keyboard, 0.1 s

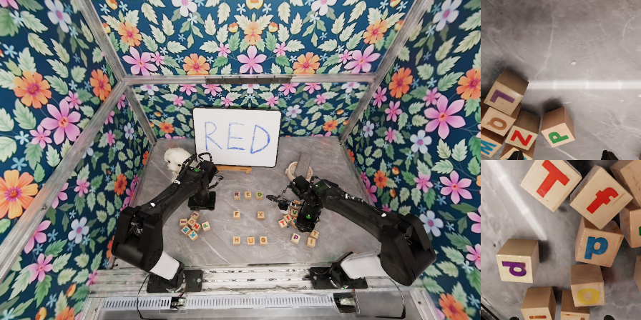R 255 790 286, 1 100 -8, 48 6 88, 50. L -151 771 347, -1 100 -2, 100 1 1, 49. Camera 875, 0 79 62, 100 0 0

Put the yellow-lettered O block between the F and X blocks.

R> d2 w1 q1
